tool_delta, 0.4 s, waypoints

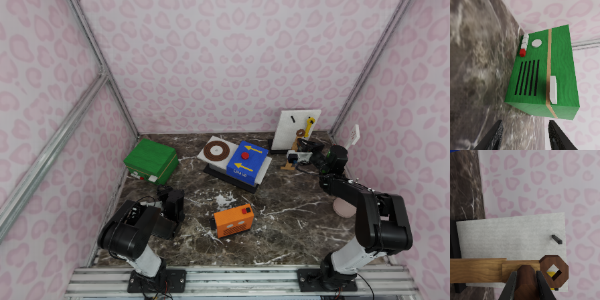R 328 672 594, -39 13 91, 7 -98 17, 20. L -280 822 440, -56 31 77, 0 -93 38, 49. Camera 887, 0 77 64, 100 0 0

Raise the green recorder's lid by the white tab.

R508520523489508487488 L508533500488502477501
